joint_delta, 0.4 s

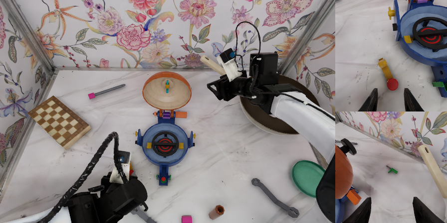R joints 7 102 78 -12 -23 -16, 493 -173 192, 68 48 -55, 58 -82 0, 61. L joints -63 68 26 -15 -39 -42, 212 126 68, 76 -8 -65, -14 -99 -4, 39. Camera 8 8 696, 58 -1 -81, 0 -100 1

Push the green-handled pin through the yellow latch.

R461684698459319374501 L442637552470312285501
